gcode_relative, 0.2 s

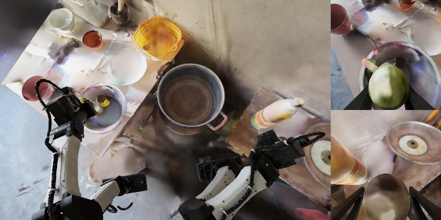R 71 -458 126, 12 -72 -69, -96 -26 10, 94. L 377 329 144, 60 15 -78, 26 -97 1, 52. Camera 131 -33 826, 23 1 -97, -16 -99 -5

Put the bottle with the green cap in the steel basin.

T1 G91 G1 X0.2 Y-0.2 Z0.4 A0.0 B0.0 C0.0 S94.0
T2 G91 G1 X-0.2 Y-0.3 Z0.4 A0.0 B0.0 C0.0 S11.5
